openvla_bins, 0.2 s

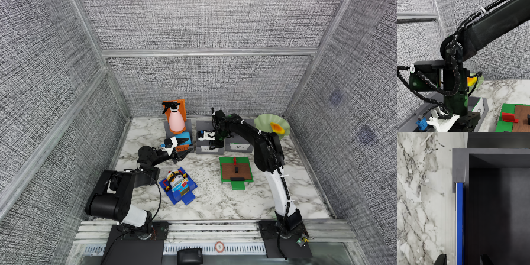R 73 82 968, -40 59 70, 4 -75 66, 26. L -48 56 750, 92 -38 12, 39 83 -41, 50. Camera 856, -2 -66 -75

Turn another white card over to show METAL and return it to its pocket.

128 128 128 128 128 128 69 128 128 128 128 128 128 136
